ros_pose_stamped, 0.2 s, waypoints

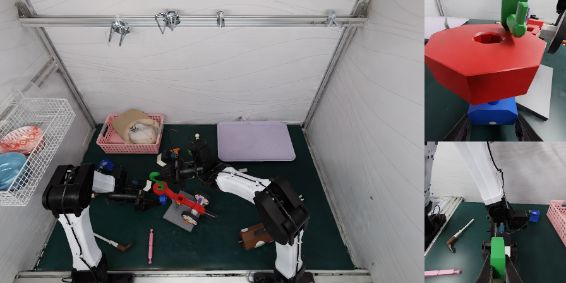R 297 123 217, -5 97 -25, 100 5 2, 12. L 305 156 34, 5 -96 -26, -100 -6 4, 48. Camera -125 -61 900, 65 -1 -76, -1 -100 0
right_pose: {position: {x: 0.2968, y: 0.1232, z: 0.2174}, orientation: {x: -0.540, y: -0.579, z: -0.426, w: 0.437}}
right_gripper: {position: 0.0124}
left_pose: {position: {x: 0.3055, y: 0.1561, z: 0.0344}, orientation: {x: 0.587, y: -0.535, z: 0.431, w: 0.428}}
left_gripper: {position: 0.0475}

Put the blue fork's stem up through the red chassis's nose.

right_pose: {position: {x: 0.2981, y: 0.1238, z: 0.2072}, orientation: {x: -0.544, y: -0.577, z: -0.421, w: 0.439}}
right_gripper: {position: 0.0000}
left_pose: {position: {x: 0.3097, y: 0.1561, z: 0.0371}, orientation: {x: 0.581, y: -0.537, z: 0.440, w: 0.424}}
left_gripper: {position: 0.0029}
